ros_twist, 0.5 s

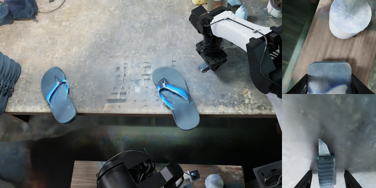R 438 -220 184, -2 0 -100, -98 -21 2, 56. L 71 18 39, -1 -49 -87, -100 -1 1, 69. Camera -9 -4 1031, 44 7 -90, -25 -95 -20

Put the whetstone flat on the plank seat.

right_twist: {linear: {x: 0.000, y: 0.000, z: 0.000}, angular: {x: 0.00, y: 0.00, z: 0.00}}
right_gripper: {position: 0.056}
left_twist: {linear: {x: -0.001, y: 0.000, z: -0.021}, angular: {x: 0.00, y: 0.00, z: 0.00}}
left_gripper: {position: 0.028}
